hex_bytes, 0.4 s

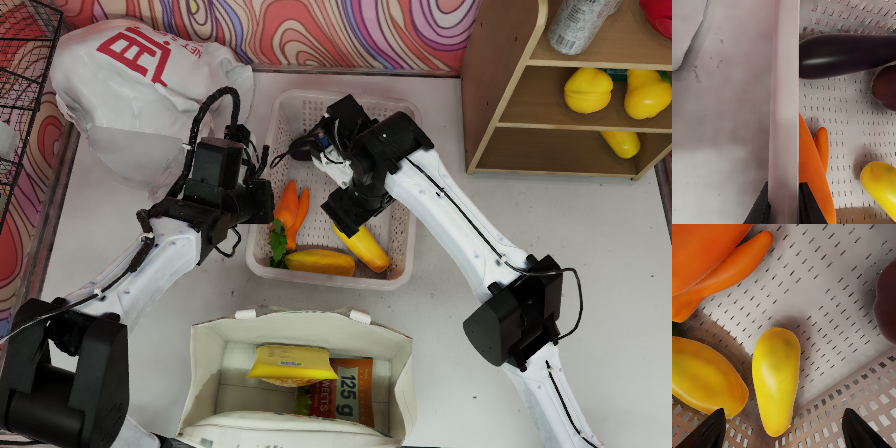R 41 807 364, -11 99 8, 74 3 67, 71. L -116 813 398, 29 79 54, 96 -27 -12, 15. Camera 905, 1 92 39, 100 -1 0

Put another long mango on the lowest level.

82C7E29357D28397E4366800800800800800800E50
